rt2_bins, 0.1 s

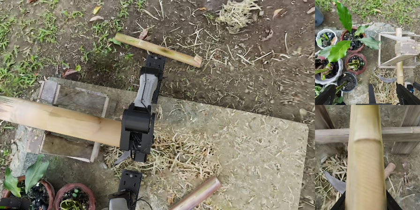R 90 8 349, 61 2 -79, -1 -100 -4, 49. L 277 288 805, 47 -1 -88, -1 -100 0, 95. Camera -75 3 1472, 3 -15 -99, -98 -20 0

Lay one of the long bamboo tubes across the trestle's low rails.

0 129 128 127 128 128 127 237 128 128 128 128 128 128 0
